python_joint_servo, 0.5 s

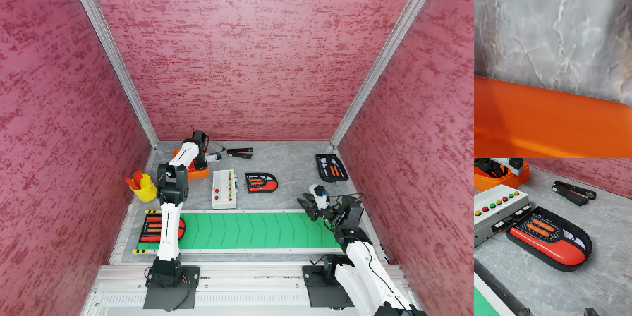R joints -6 42 16 0 -43 -19, 261 -218 168, 73 60 -32, 64 -77 2, 34. L joints -7 139 118 -54 -3 69, 530 250 39, 27 3 -96, -93 -25 -26, 28. Camera -120 67 892, 64 -1 -77, -1 -100 1
right.servo_j([-0.108, 0.728, 0.279, 0.004, -0.746, -0.324])
right.gripper.move(0.034)
left.servo_j([-0.117, 2.423, 2.067, -0.950, -0.061, 1.209])
left.gripper.move(0.028)

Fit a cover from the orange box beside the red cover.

left.servo_j([-0.113, 2.417, 2.058, -0.941, -0.050, 1.213])
left.gripper.move(0.000)
